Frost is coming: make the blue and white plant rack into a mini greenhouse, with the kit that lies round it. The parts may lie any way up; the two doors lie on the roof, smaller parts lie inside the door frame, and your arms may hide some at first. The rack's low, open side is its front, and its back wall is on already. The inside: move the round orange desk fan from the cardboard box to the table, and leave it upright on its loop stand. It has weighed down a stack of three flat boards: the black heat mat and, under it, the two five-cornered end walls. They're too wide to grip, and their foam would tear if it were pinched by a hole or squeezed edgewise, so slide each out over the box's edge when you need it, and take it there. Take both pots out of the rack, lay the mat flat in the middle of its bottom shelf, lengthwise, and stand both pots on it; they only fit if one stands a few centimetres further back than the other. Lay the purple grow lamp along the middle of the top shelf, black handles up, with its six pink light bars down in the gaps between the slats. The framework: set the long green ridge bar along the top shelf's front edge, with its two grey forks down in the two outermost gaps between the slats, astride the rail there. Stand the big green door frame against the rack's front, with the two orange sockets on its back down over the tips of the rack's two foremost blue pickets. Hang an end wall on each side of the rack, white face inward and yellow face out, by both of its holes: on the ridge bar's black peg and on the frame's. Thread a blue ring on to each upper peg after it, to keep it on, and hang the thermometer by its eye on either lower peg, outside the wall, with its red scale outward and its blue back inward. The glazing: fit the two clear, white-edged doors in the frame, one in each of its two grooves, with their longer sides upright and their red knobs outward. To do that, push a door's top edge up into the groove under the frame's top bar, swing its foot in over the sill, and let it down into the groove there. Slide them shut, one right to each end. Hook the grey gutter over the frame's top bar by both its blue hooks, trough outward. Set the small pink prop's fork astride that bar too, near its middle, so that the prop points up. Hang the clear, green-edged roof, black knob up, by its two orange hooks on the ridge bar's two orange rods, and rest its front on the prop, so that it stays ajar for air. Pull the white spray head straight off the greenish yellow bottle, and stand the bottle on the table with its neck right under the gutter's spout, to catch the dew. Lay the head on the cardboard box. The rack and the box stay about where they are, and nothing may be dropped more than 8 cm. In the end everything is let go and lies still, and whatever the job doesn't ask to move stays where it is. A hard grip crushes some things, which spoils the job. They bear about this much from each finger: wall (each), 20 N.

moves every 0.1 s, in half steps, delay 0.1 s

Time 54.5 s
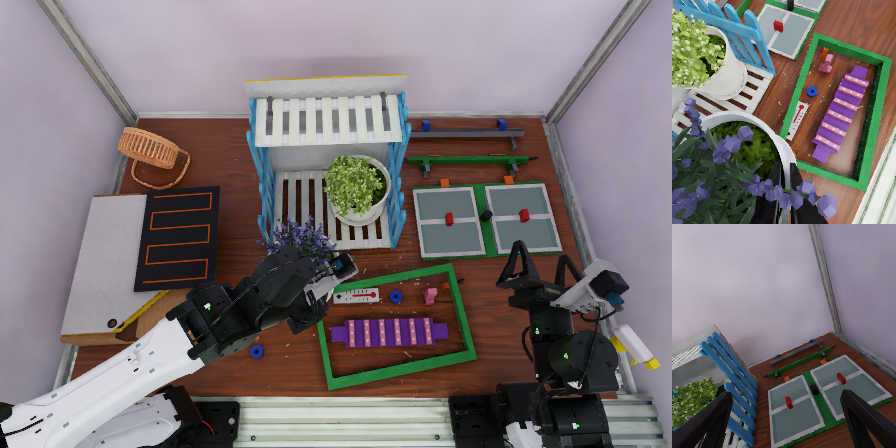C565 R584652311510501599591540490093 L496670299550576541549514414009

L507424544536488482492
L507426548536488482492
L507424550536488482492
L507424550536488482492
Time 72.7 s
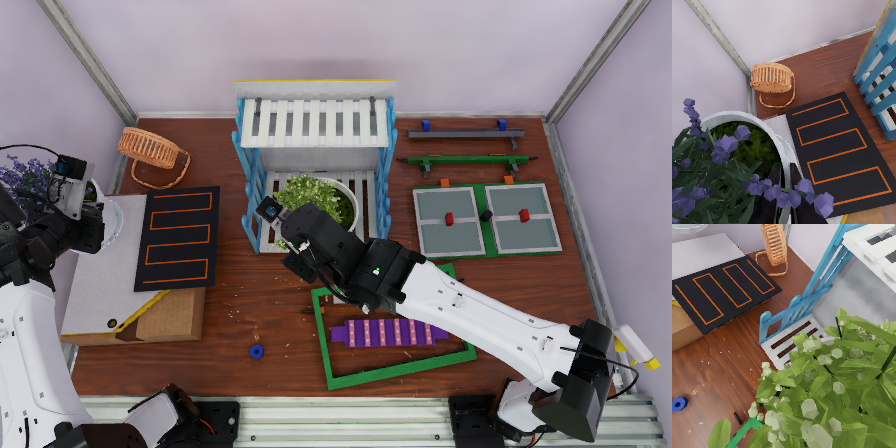C565 R480660320451566556560479577007 L397653330499565576596522482009

R553478455493494492493
R570472443492492489493
R590452431494492490493
R605442423495492491493
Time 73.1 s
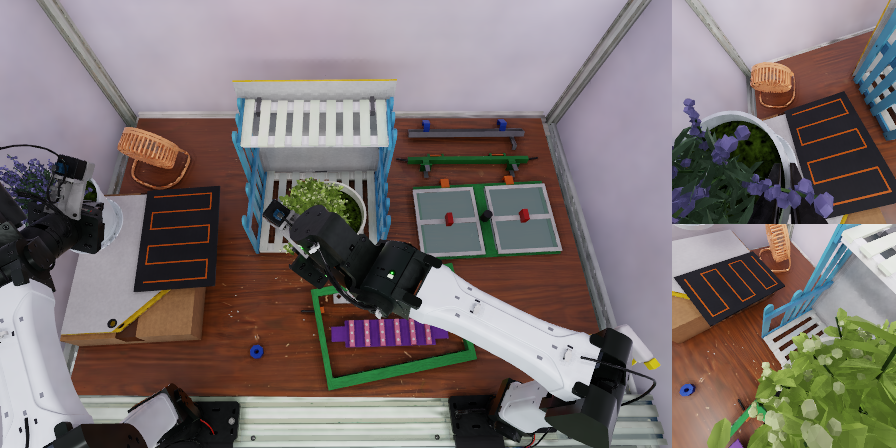C565 R485657316450568554557479579007 L397653330499565576596522482009

R611450428495496493493
R611464439496498494493
R603482450495500491493
R602502461494502490493
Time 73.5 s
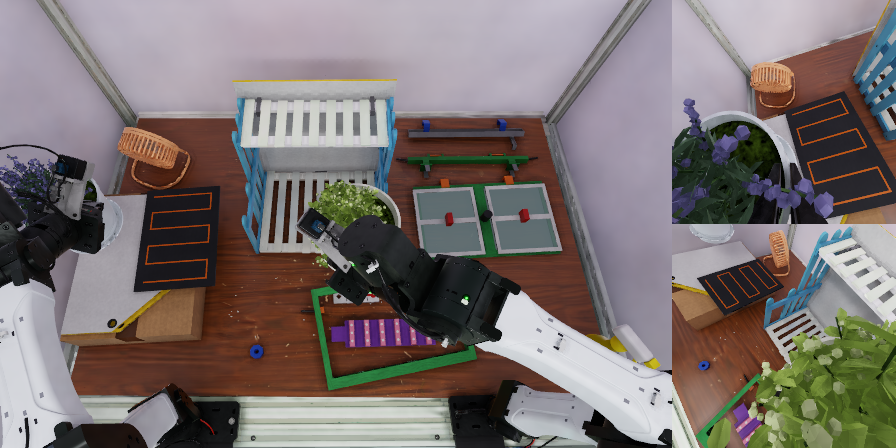C565 R497645308447566554556479580007 L397653330499565576596522482009

R604510469495506493493
R601514476496508494493
R601520481497508496493
R597524488497508496493
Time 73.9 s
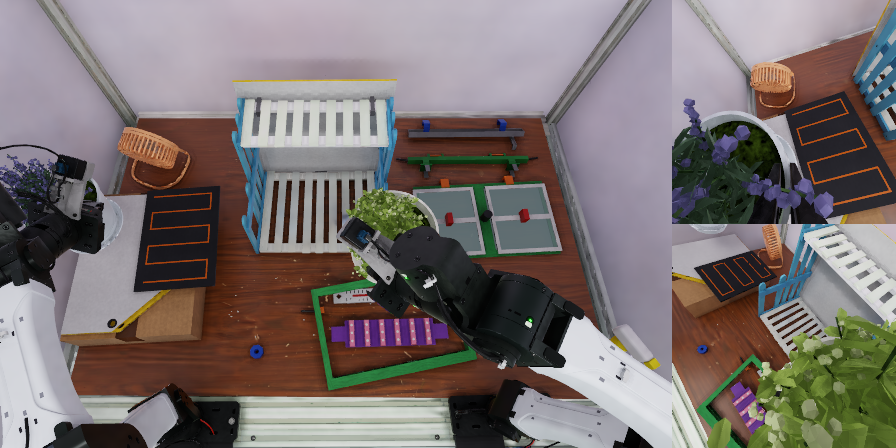C565 R511643304449566555558479579007 L397653330499565576596522482009

R589532491497506496493
R586538493497506496493
R583542494497506496493
R579544494497508496493
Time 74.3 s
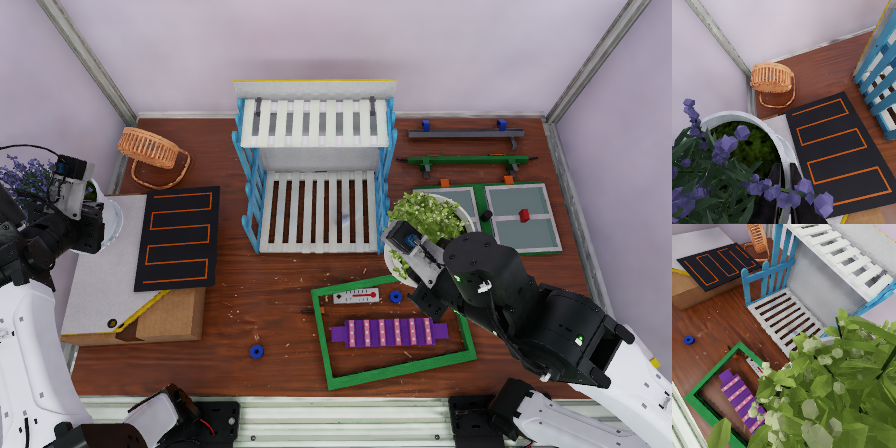C565 R527645304452565559563479575007 L397653330499565576596522482009

R577544498496508498493
R576546500498508499493
R573548501498510499493
R569548501500510500493
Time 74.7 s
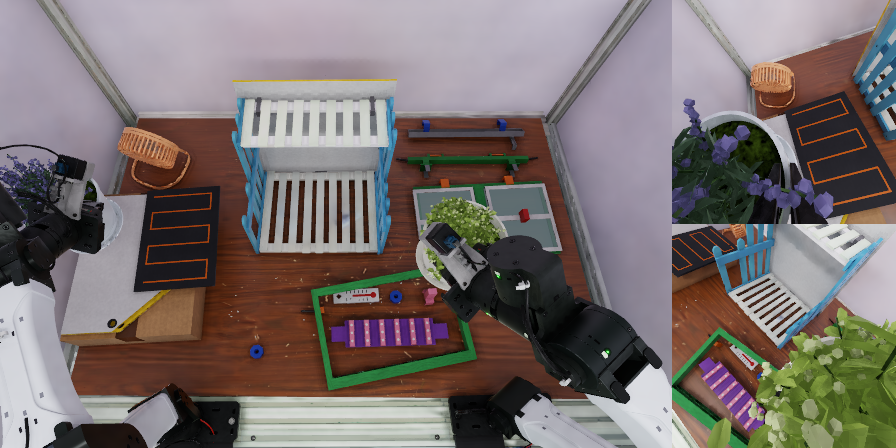C565 R539650305457565563569479569007 L397653330499565576596522482009

R564546502504510502493
R562546506505510503493
R559550507505510503493
R556552508505510503493
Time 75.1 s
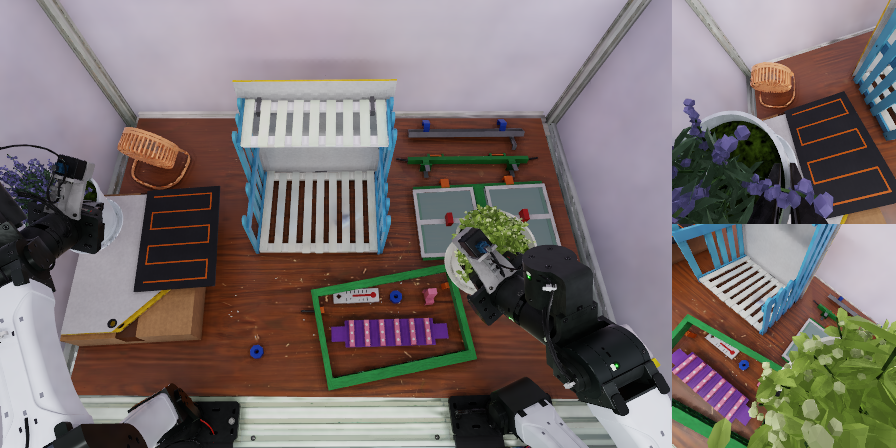C565 R555659307466565568577477560007 L397653330499565576596522482009

R552552508507510504493
R550556507505510503493
R547558505507510504493
R546560507508512502493
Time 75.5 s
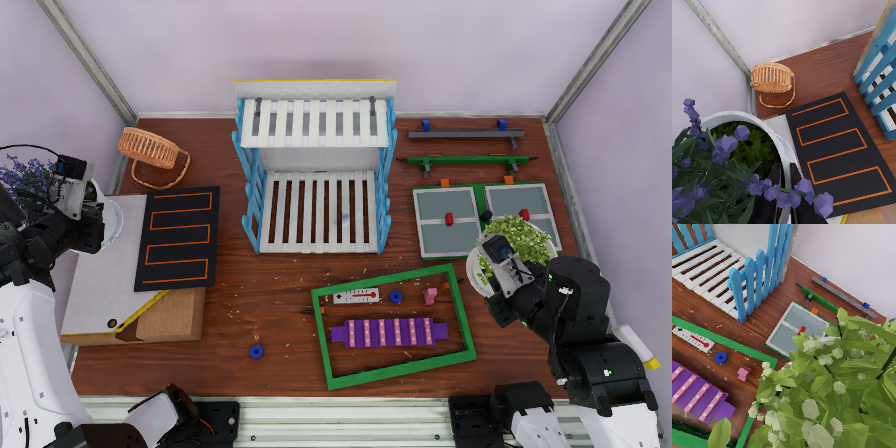C565 R565667308474565572583477551007 L397653330499565576596522482009

R527542504508504502493
R524542505505506503493
R528544507505508503493
R533554505504512504493
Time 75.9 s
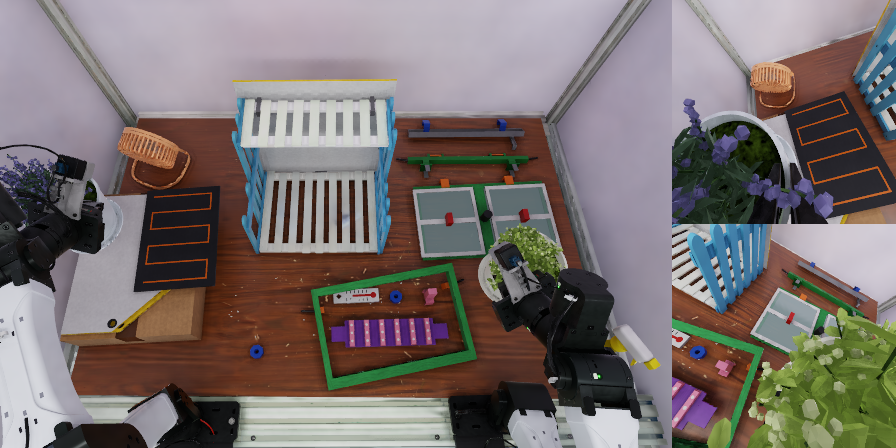C565 R574676308482563575587475542007 L397653330499565576596522482009

R521544502503508504493
R506536501503502504493
R499530502503500504493
R497536501
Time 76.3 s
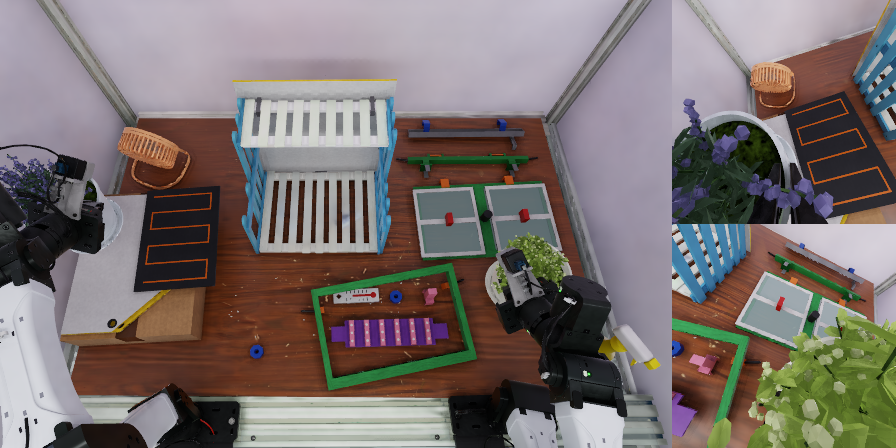C565 R579684308487565575590476536007 L397653330499565576596522482009

R495536497498500504493
R495530497
R495524497
R497522496501500503493
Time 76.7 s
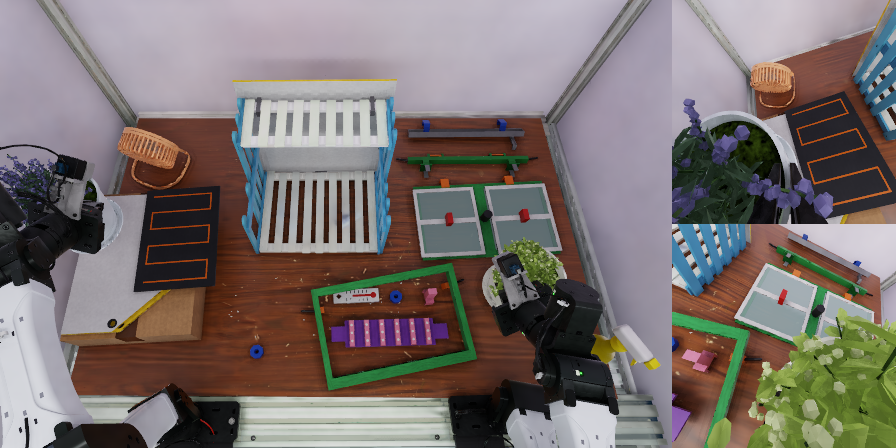C565 R579689308487566574590477536007 L397653330499565576596522482009

R496526496
R496524496498500504493
R497524496
R497518496
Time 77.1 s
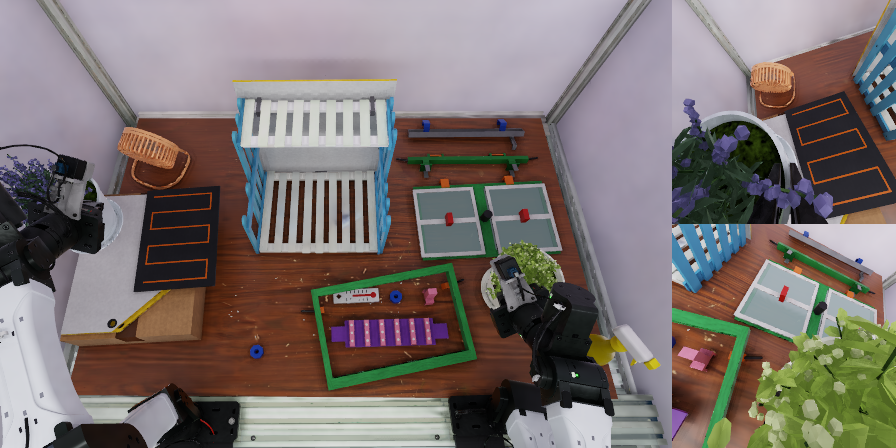C565 R579691307487566575590476536007 L397653330499565576596522482009

R496514498
R496510498
R496510498
R497512496
R497512496
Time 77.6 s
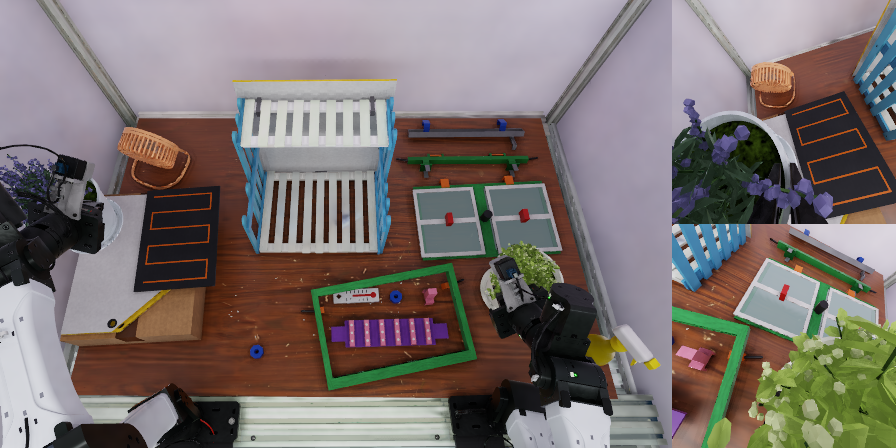C565 R579692307487566574590476536007 L397653330499565576596522482009

R496510496
R494508495
R494508495496500504493
R497508496496500504493
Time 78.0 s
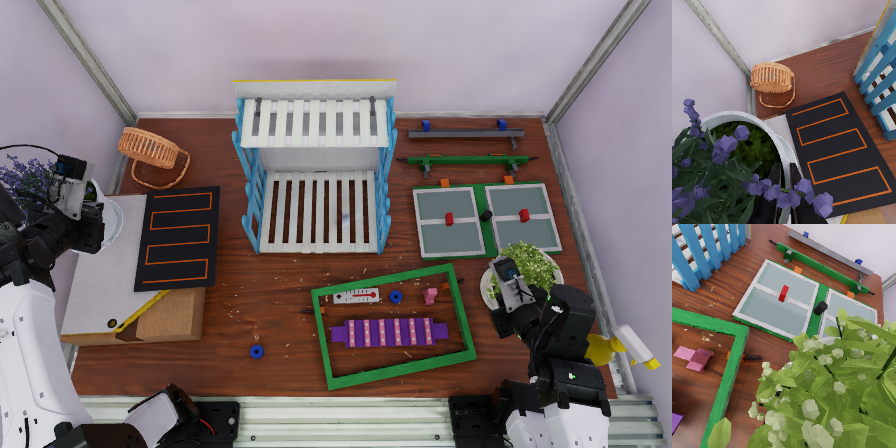C565 R579692307488564575590476535007 L397653330499565576596522482009

R497508496496500504493
R496508496496500504493
R494508495496498504493
R494508495496498504493
R496508496496498504493
R494508495496498504493
R494508495
R495508493
R495508493
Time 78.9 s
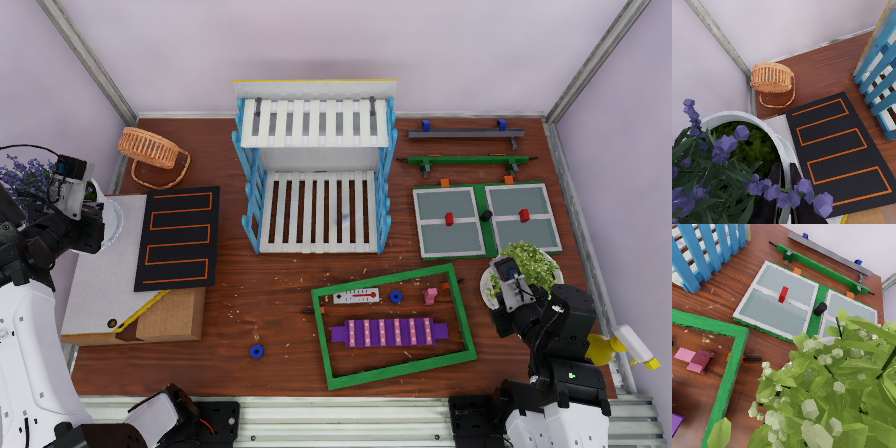C565 R579692308487564576591476535007 L397653330499565576596522482009

R495508493
R495508493
R494508495
R495508493
R496508494
R496508494
R496508496495500502537
R496508494495500502537
R504504497497502496526
R513494504504504491500
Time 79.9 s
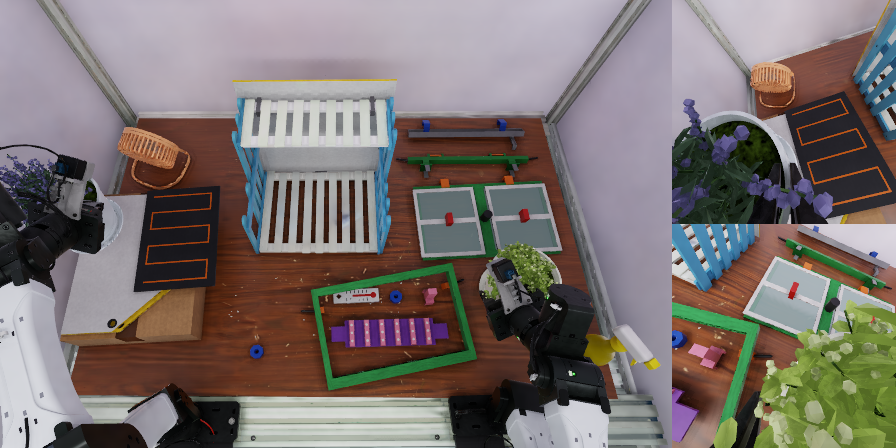C565 R576694306482567573591482538042 L397653330499565576596522482009

R516490508507506490500
R518490509507506490500
R515490510507506490500
R512492508506504492500
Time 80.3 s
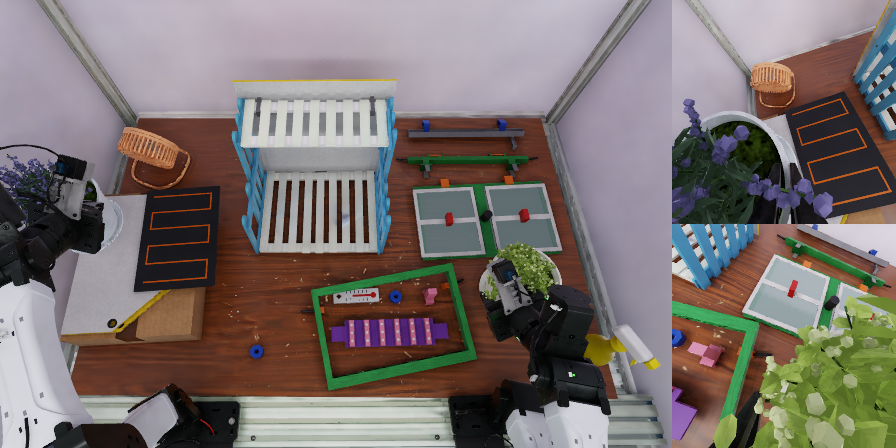C565 R577694306484567572591481537043 L397653330499565576596522482009

R507492508505502494500
R504494504
R501498503
hold
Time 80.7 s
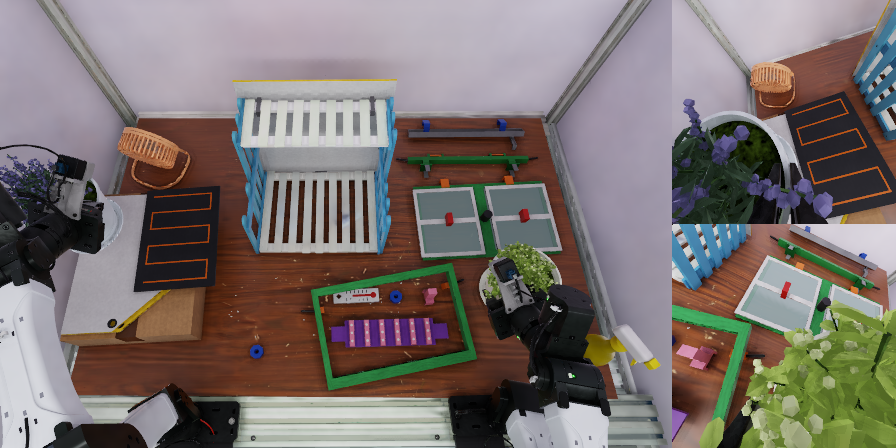C565 R578693307487566574591478535043 L397653330499565576596522482009

hold
hold
hold
R490498471491492505500
R482494442486486506500
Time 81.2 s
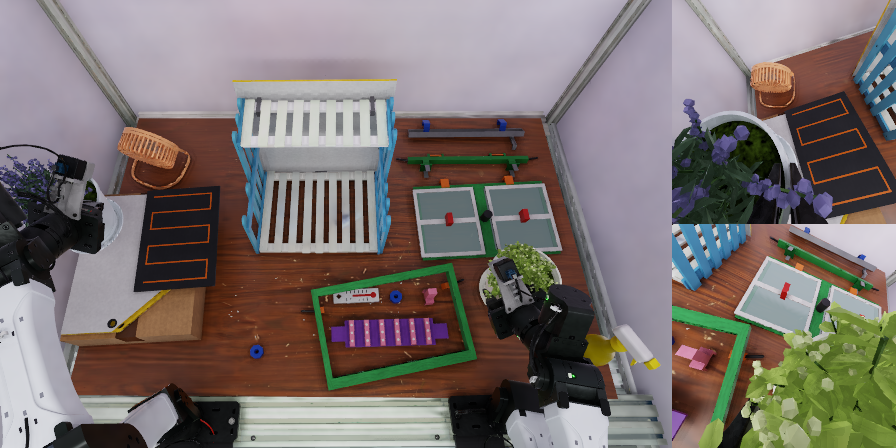C565 R578693307487566574591478536043 L397653330499565576596522482009

R471492419479480510500
R481462421483490512500
R491442428486500515500
R491440455477510520500
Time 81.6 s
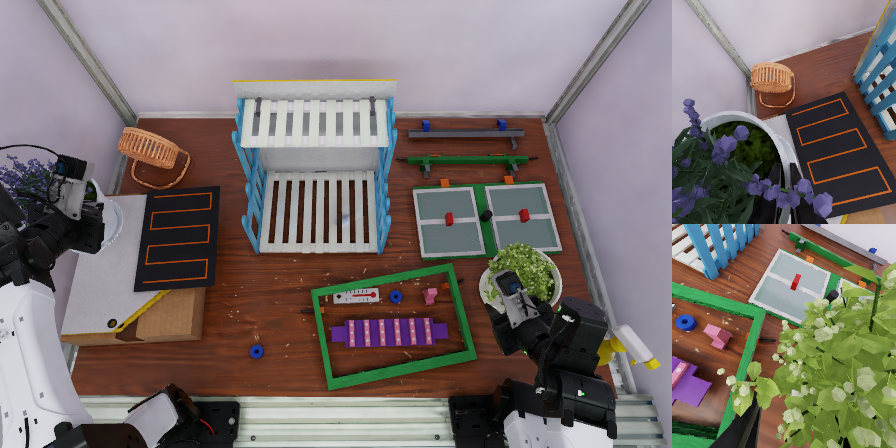C565 R578690298484569571590480539043 L397653330499565576596522482009

R482450478466514523500
R461466494453508528500
R462474501446514524500
R461464516447522516460
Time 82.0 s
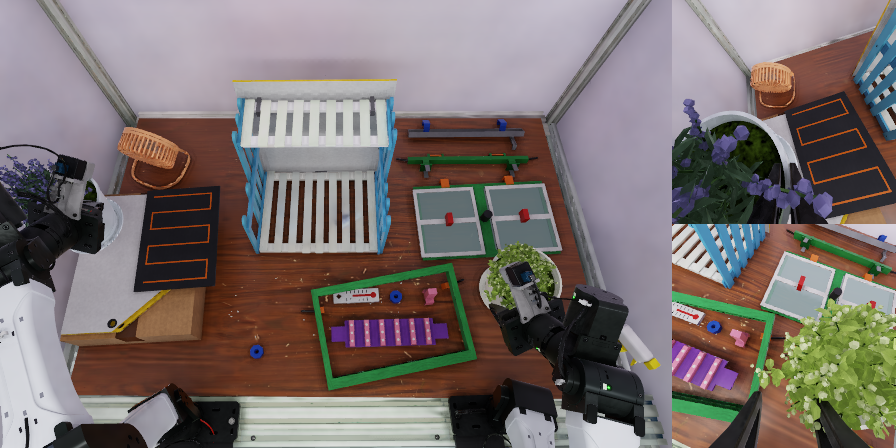C565 R575681297479577561592494540043 L397653330499565576596522482009

R456454530451528509460
R463452540464532500479
R472458542478536496500
R480464537486538493500
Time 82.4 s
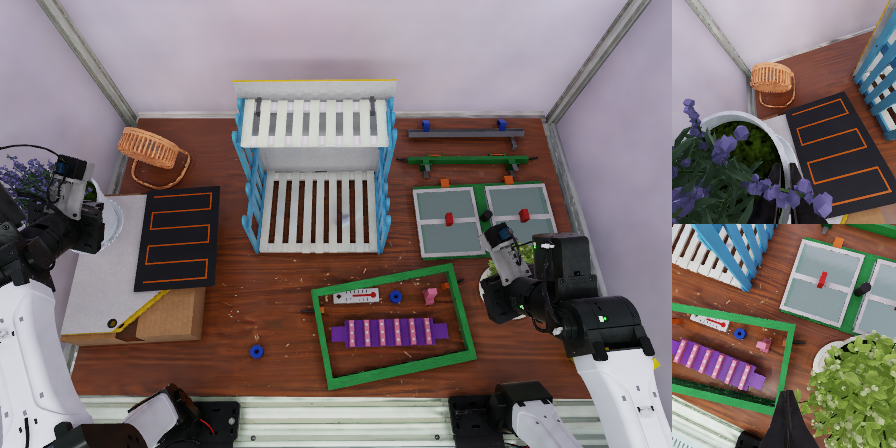C565 R565675304477587543593506537000 L397653330499565576596522482009

R481458539490536493500
R473456547497538492500
R464458549502538492500
R459458547504540491500
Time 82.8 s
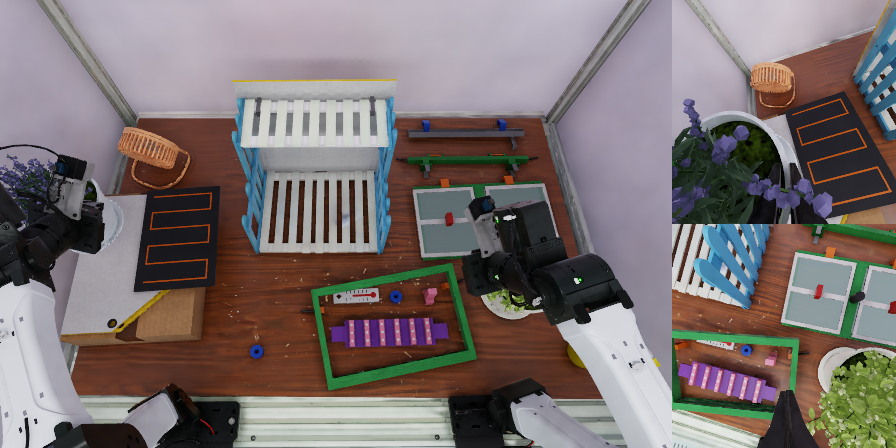C565 R559670311484589542596505527000 L397653330499565576596522482009

R477464538506536492500
R473466536511538492500
R465470534512540493500
R450468538515540492500
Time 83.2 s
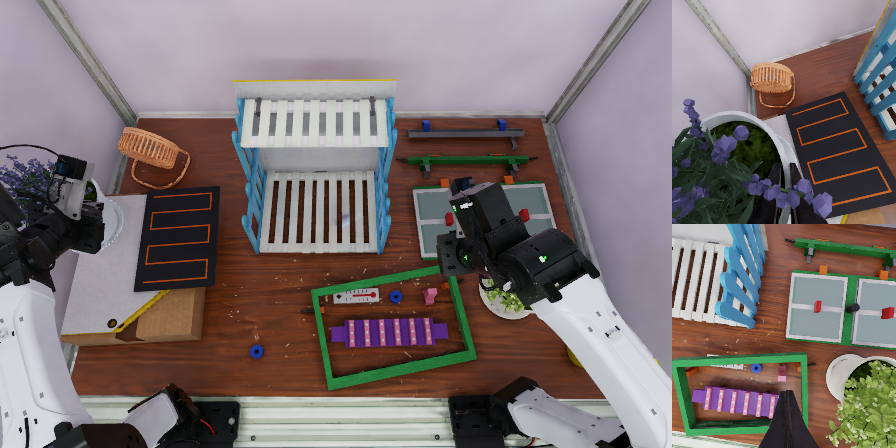C565 R549665318492588547599501515000 L397653330499565576596522482009

R445474540517542493500
R447478536520546492500
R459482529519542494500
R459486529523544494500
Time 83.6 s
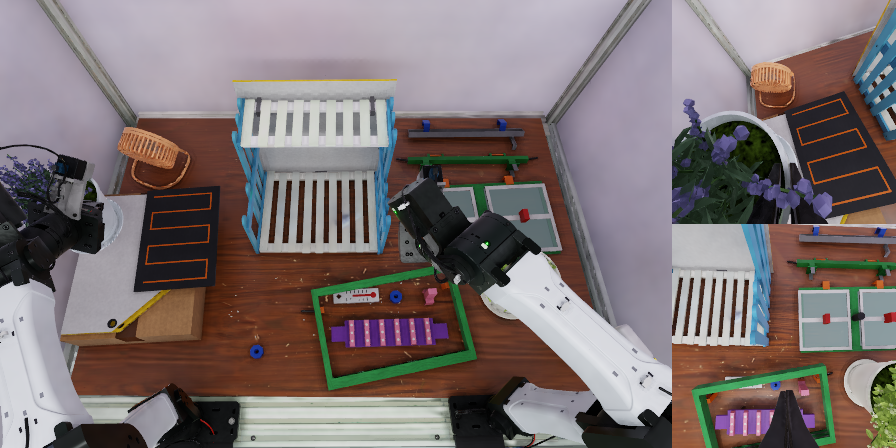C565 R535662323501585553600498502000 L397653330499565576596522482009

R457492528525546495500
R468492524523540494500
R464500527525540495500
R467504531529544494500
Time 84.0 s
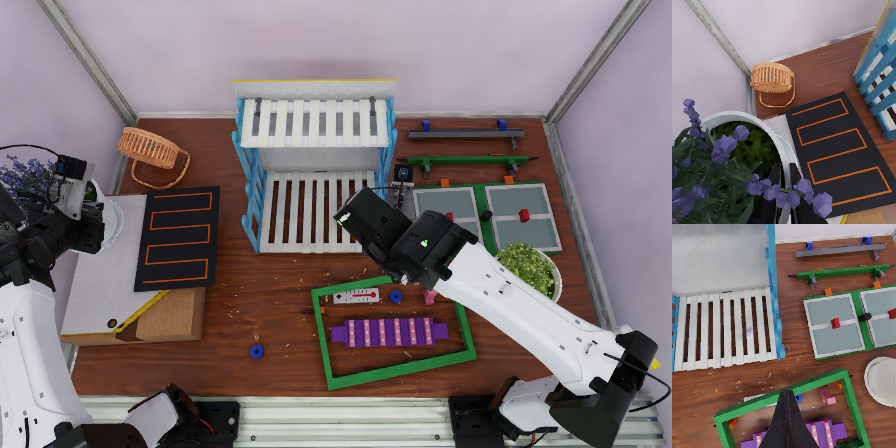C565 R524663326510579560599498487000 L397653330499565576596522482009

R460510540534546494500
R459520542537546494500
R473526549539548493500
R482524554541548494500
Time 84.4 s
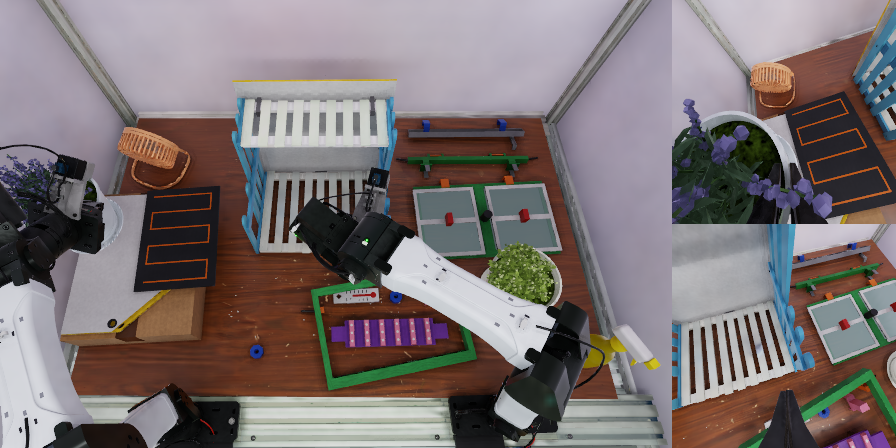C565 R515667330520572566596499472000 L397653330499565576596522482009

R486528560538542494500
R488530565536534495500
R495524555529524496500
R508524555518514495500
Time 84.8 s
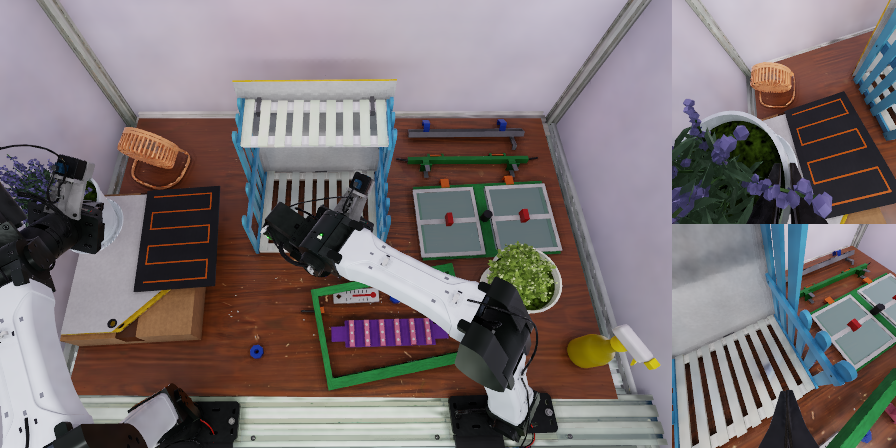C565 R509676339533561572589505454000 L397653330499565576596522482009

R520522554510506494500
R528524556506502492500
R536532545500502487500
R534528530498502486500
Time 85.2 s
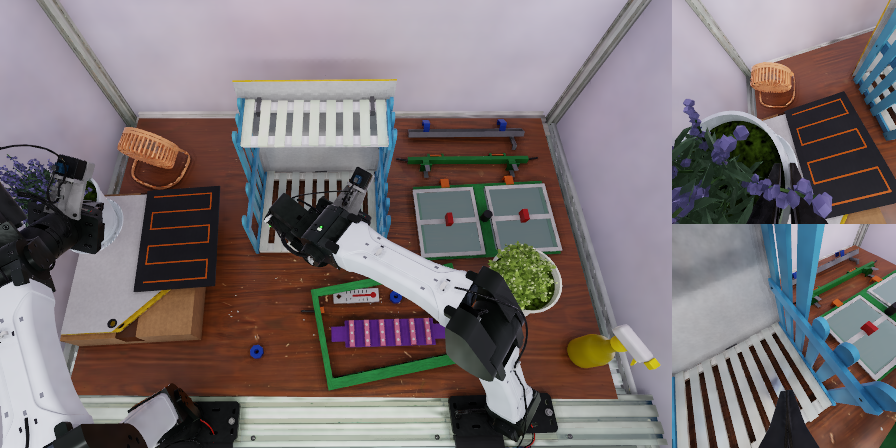C565 R509679345534559573587509452000 L397653330499565576596522482009

R530520521499502488500
R530522517497502487500
R529520514497504487500
R529514514496504489500
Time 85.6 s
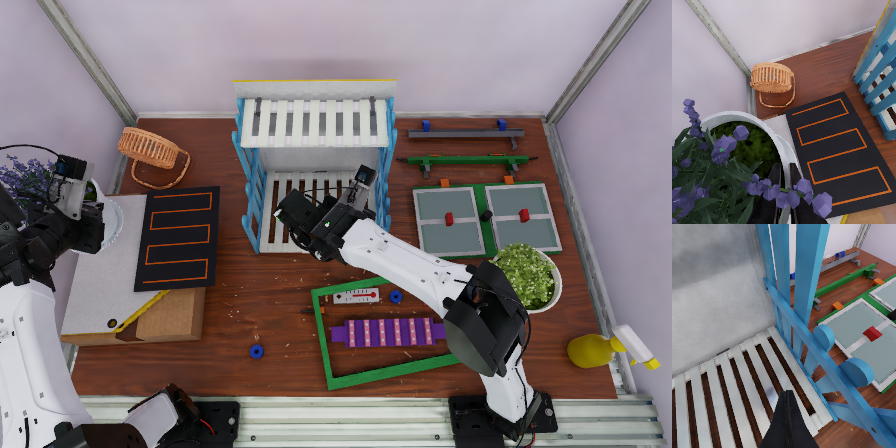C565 R512683349535558573587507452000 L397653330499565576596522482009

R528516511496504489500
R530520511495504488500
R528520507495504488500
R522516504496504489500
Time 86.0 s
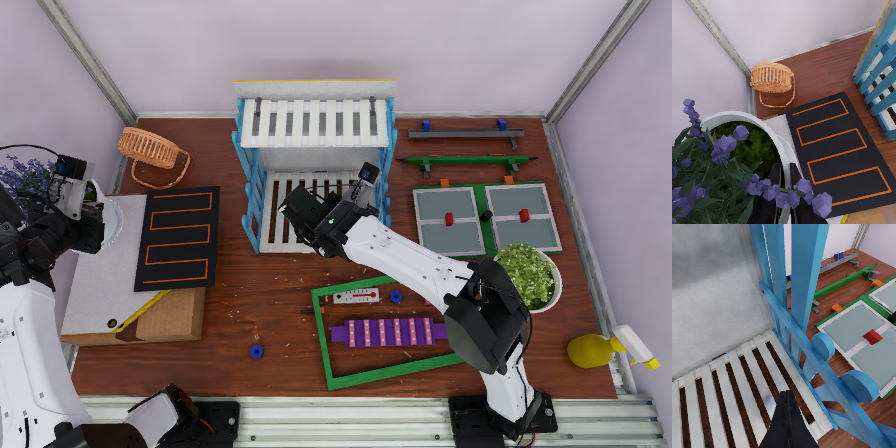C565 R514684351536558573587507451000 L397653330499565576596522482009

R519514503496504489500
R518514500496502489500
R518514500496502489500
R518512500496502489500
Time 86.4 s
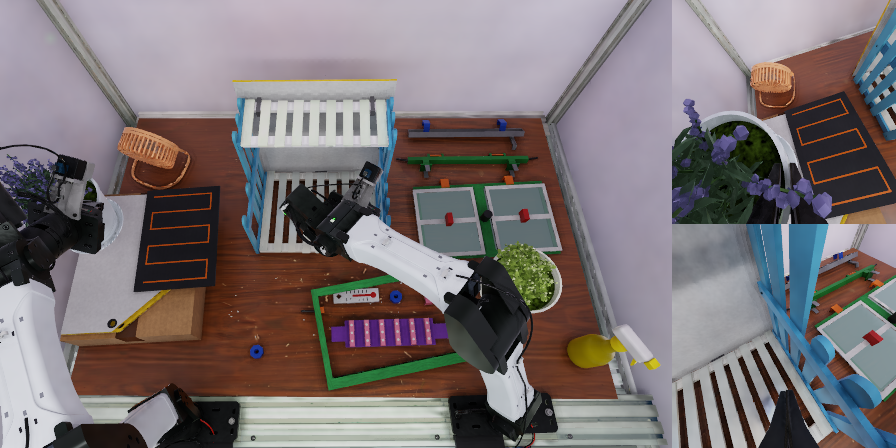C565 R515685351537558573587507451000 L397653330499565576596522482009

R515508501495502491500
R515508501497502492500
R511506501497502492500
R505502498
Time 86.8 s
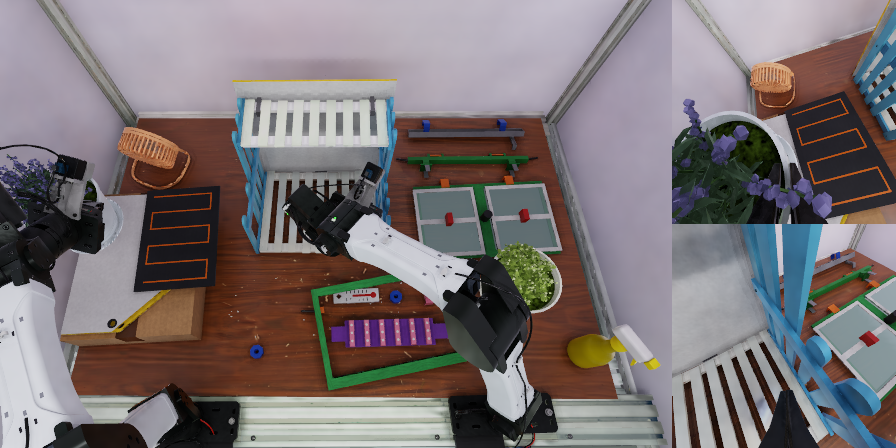C565 R516686352539558572587504450000 L397653330499565576596522482009

hold
R500494500
R499490502
R496492503
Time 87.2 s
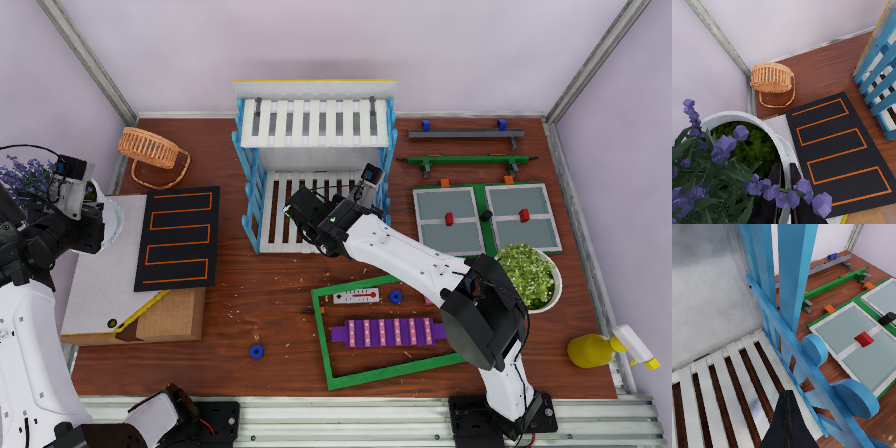C565 R517687351541558571587500450000 L397653330499565576596522482009

R496492503
R496492503
R496494503
R497496501
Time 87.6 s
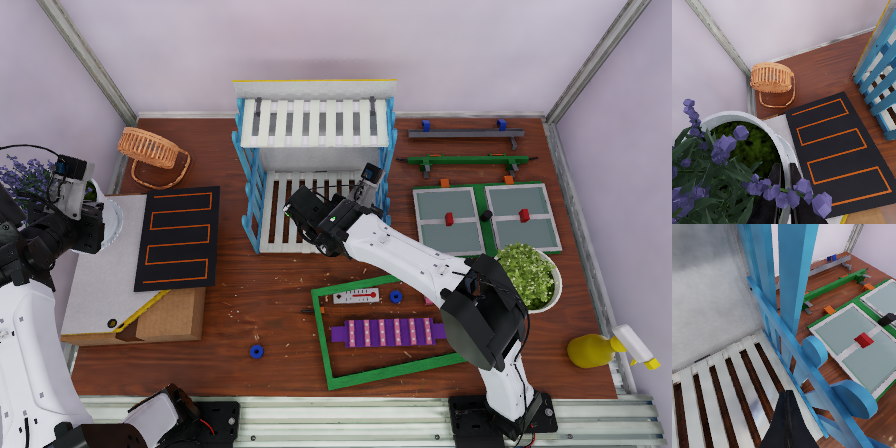C565 R517686351541558571587501450000 L397653330499565576596522482009

R497496501
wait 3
R507498504503500504500
R519496507504498504500
R529498505
R538494501
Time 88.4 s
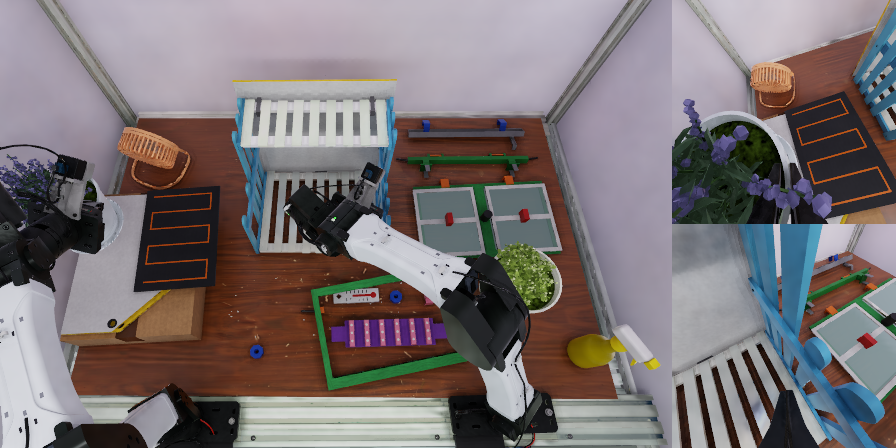C565 R517687352540557572587502450000 L397653330499565576596522482009

R523482503
R518480500502498505500
R516484499
R521490495
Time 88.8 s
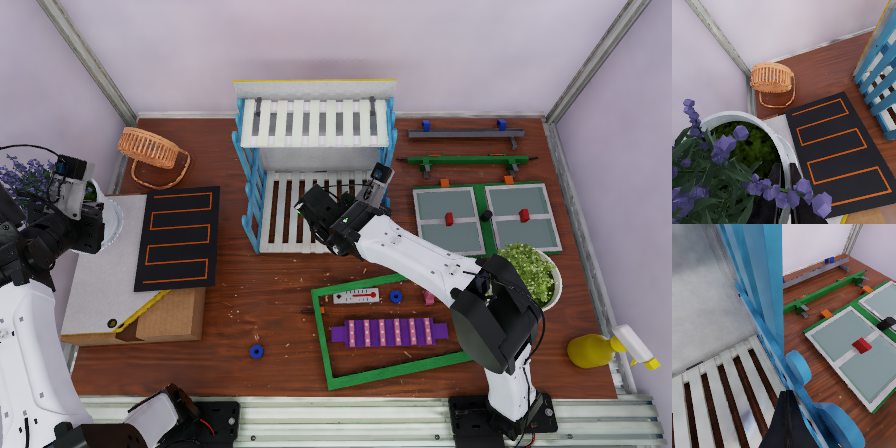C565 R522687353540557572587502450000 L397653330499565576596522482009

R526492493
R530492493
R536494491496502500500
R538494492
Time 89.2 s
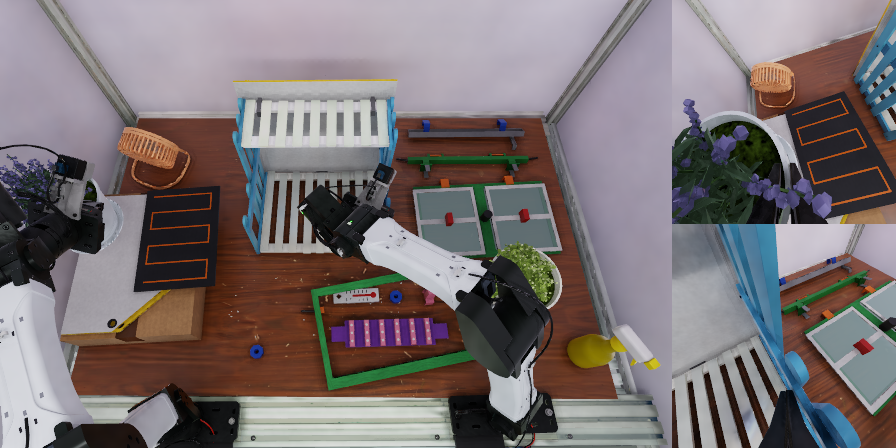C565 R522687352539556573587504451000 L397653330499565576596522482009

R533496492
R530496493
R526496493
R526496493
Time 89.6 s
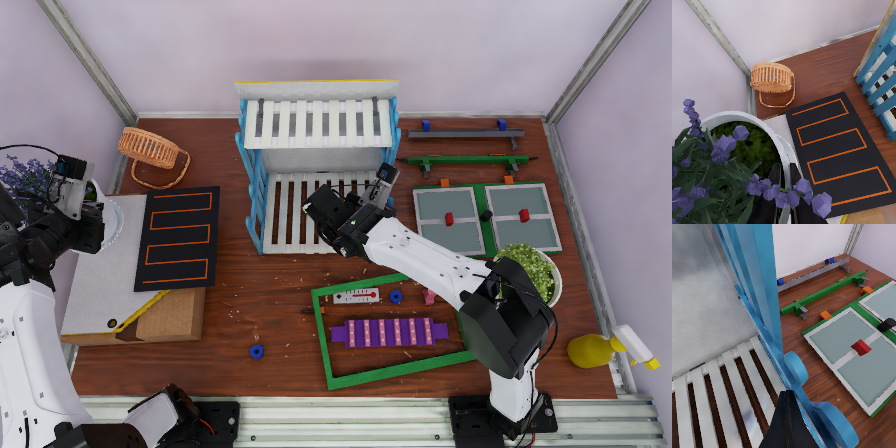C565 R523687352539557573587504451000 L397653330499565576596522482009

R526496493
R526496493
R523496494
R516498495
R507500495
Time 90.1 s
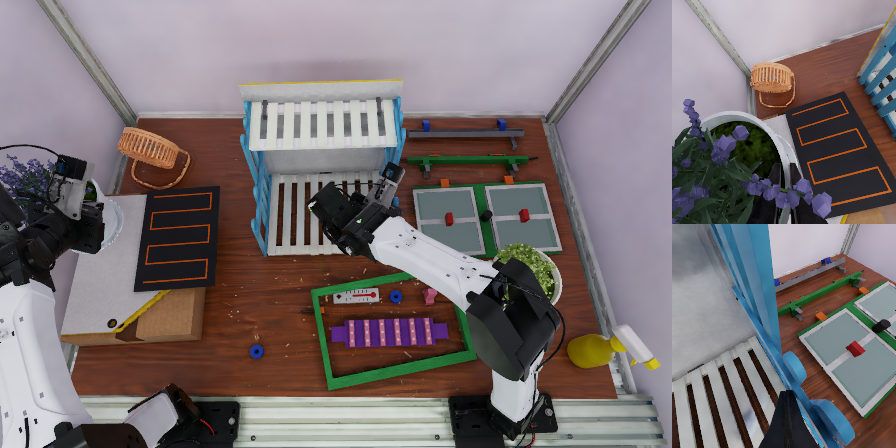C565 R526686352540557572586503450000 L397653330499565576596522482009

R500502496
hold
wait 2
R485498481498504495500
R471496463495508491500
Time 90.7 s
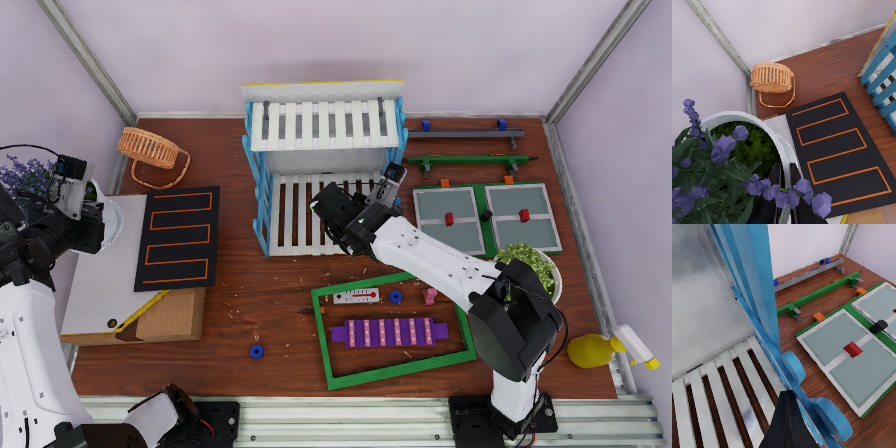C565 R527686352540558571586502450000 L397653330499565576596522482009

R451474445495504491500
R433462436497500492500
R425474443495488493540
R426488457492480494540
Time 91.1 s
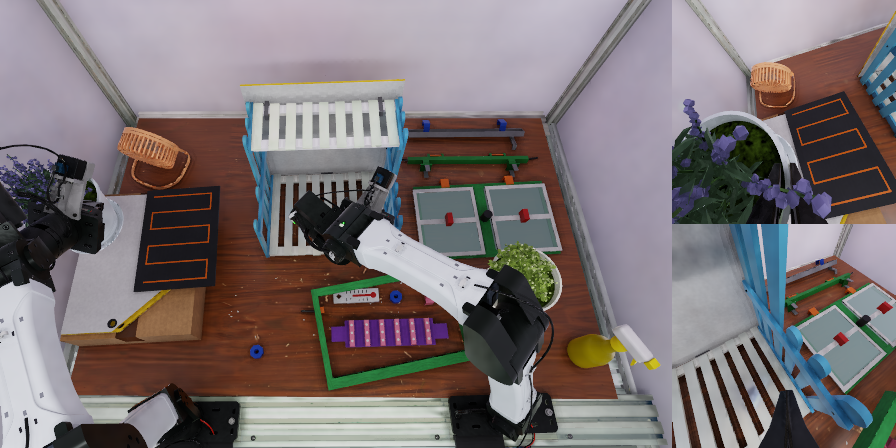C565 R520680343541559570587498450007 L397653330499565576596522482009

R433506474487474494537
R429512481487468494514
R424516487486464497507
R419516489487460500500
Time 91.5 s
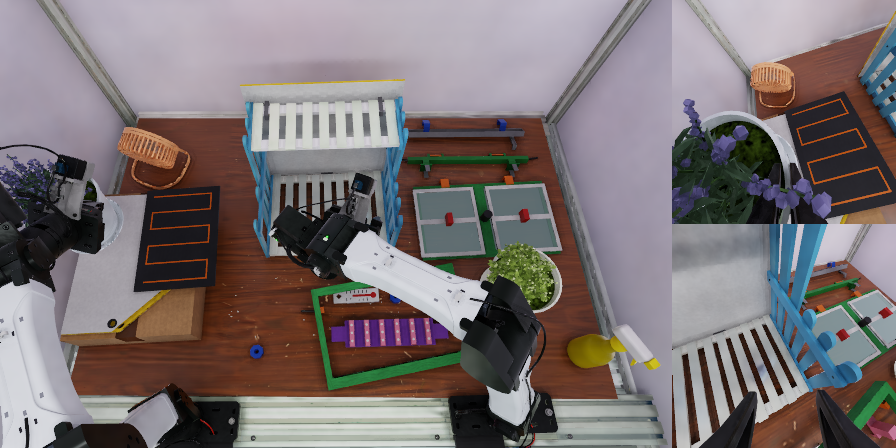C565 R513677338536560571592491461051 L397653330499565576596522482009

R413516482485454499500
R413516477483448498500
R414514471483444498500
R415506469484442501500
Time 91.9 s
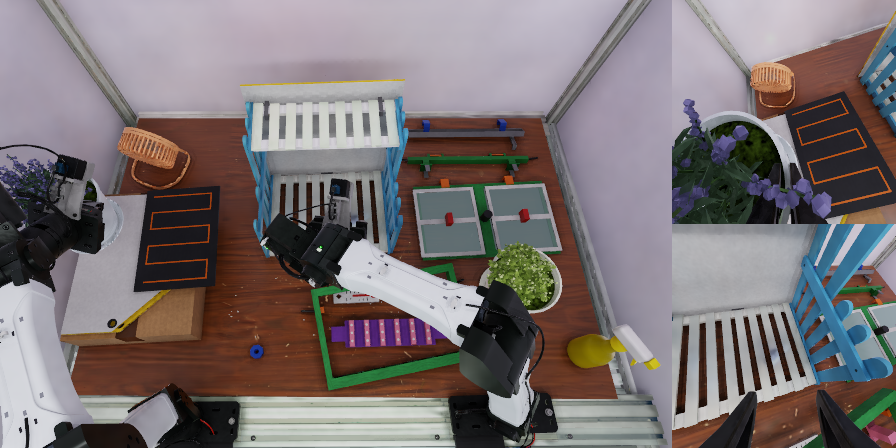C565 R505680335526565572597482481051 L397653330499565576596522482009

R413498468487440503500
R410494469488440505500
R410496471488438505500
R410496471490438506500
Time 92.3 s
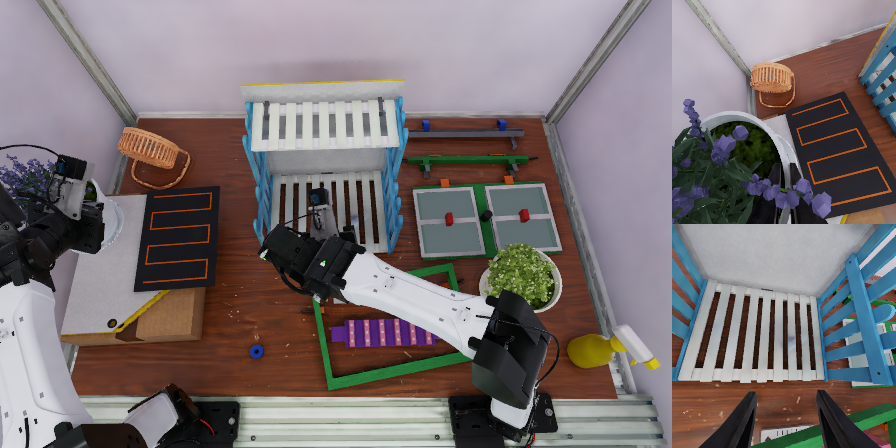C565 R498681330511570571597477508051 L397653330499565576596522482009

R410496471492436507500
R408494470494434508500
R406490469496434512500
R405486471498434513500
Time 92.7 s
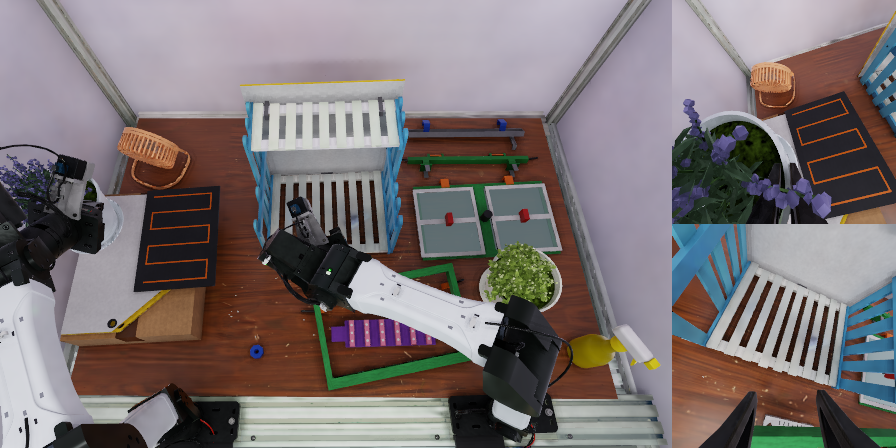C565 R492683326495574567590475536051 L397653330499565576596522482009

R403482470502434514500
R402478472505432516500
R404476473507432517500
R406474474509434518500
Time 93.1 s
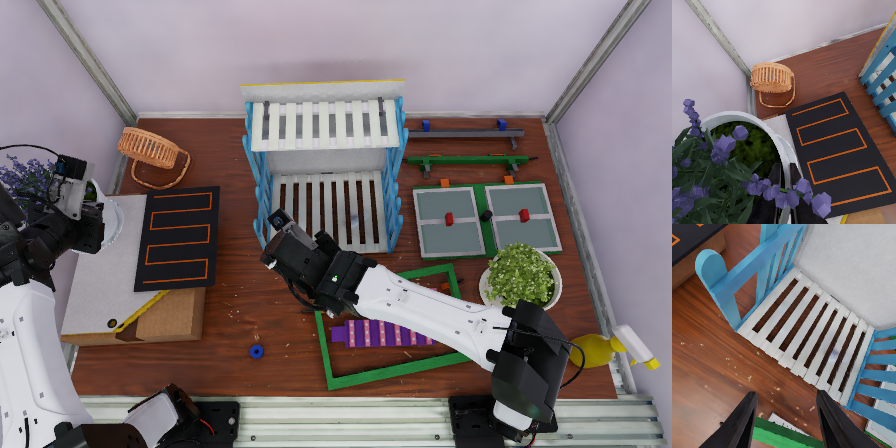C565 R485684322478576561576474560051 L397653330499565576596522482009

R405470475512434521500
R407468476514434522500
R408466475517434524500
R408462475521434526500
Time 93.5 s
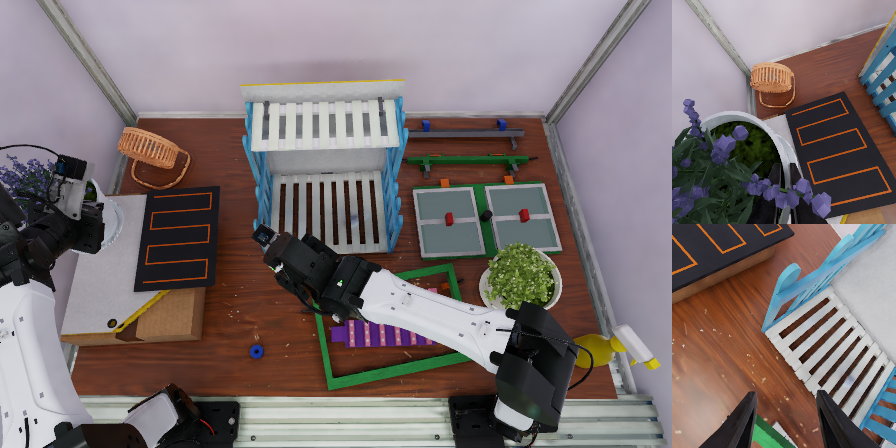C565 R478685319462575554556473578051 L397653330499565576596522482009

R410460475523434525500
R410456475525434526500
R412454479529436528500
R416456481531438528500
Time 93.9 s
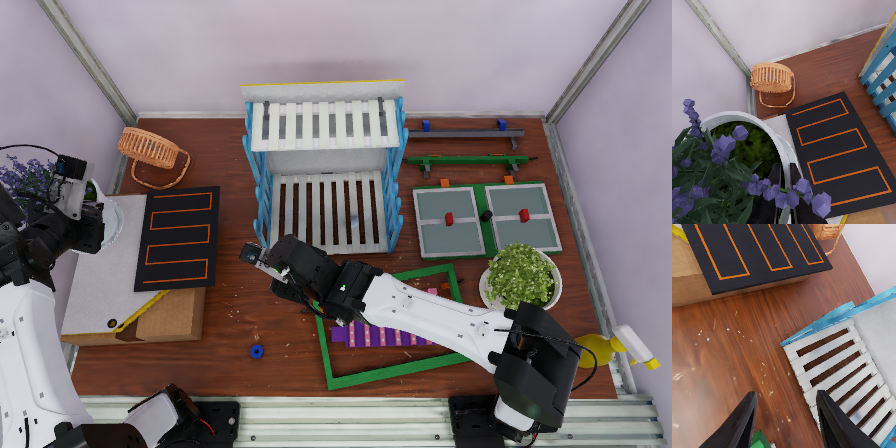C565 R472685315447571546534468589051 L397653330499565576596522482009

R418458480532438529500
R418458480534438530500
R420460481536440531500
R423466480539440530500
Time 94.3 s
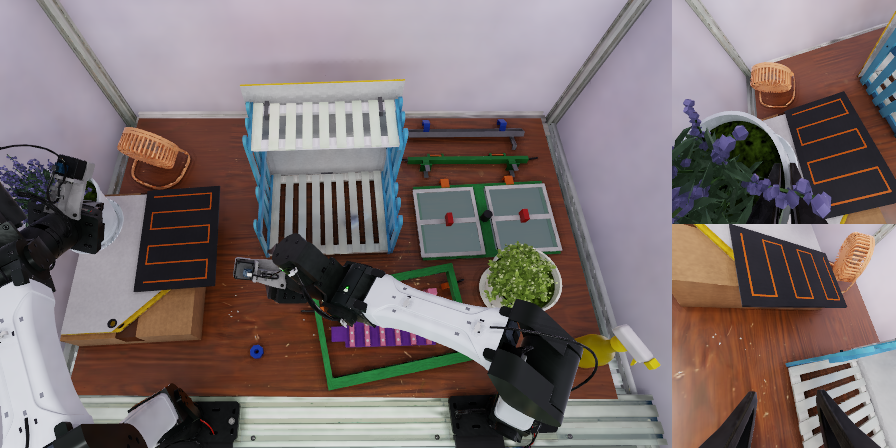C565 R466684313433563538513459590051 L397653330499565576596522482009

R426474479540442528500
R427482480540442527500
R431492482540444527500
R436496482542444528500
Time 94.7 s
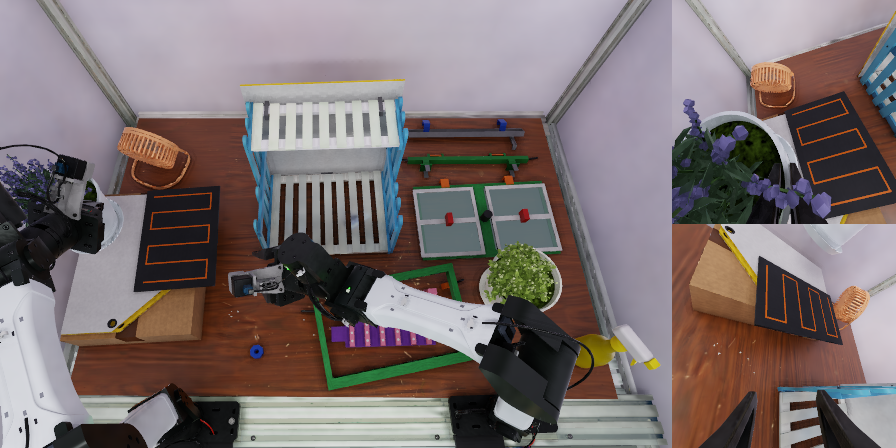C565 R461683312421553531495444583051 L397653330499565576596522482009

R439496483544446528500
R442494482546446529500
R444492483548448530500
R448492483548448528500
